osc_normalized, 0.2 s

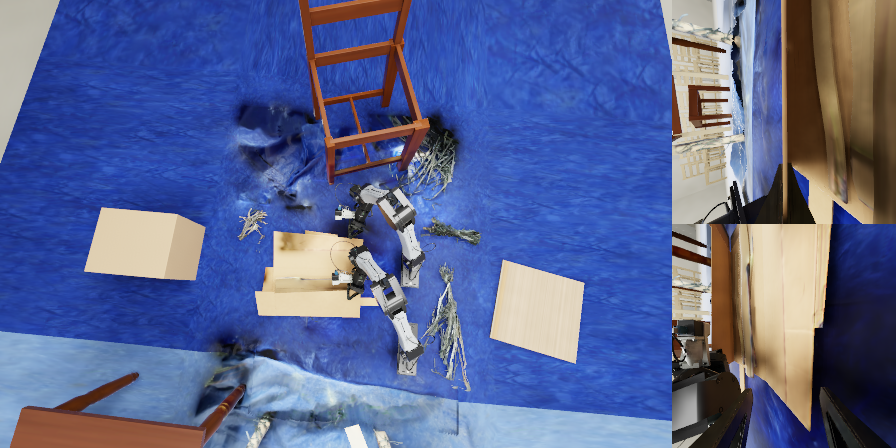R 282 -299 75, 36 73 -59, 3 -64 -77, 60. L 264 -9 78, 30 81 -51, 4 -54 -84, 3. Camera 331 -47 1403, 2 -21 -98, -100 -9 0

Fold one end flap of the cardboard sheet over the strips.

[0.000, 0.000, 0.000, 0.000, 0.000, 0.000, -0.30, 0.001, -0.010, 0.004, -0.011, -0.027, 0.000, 1.00]
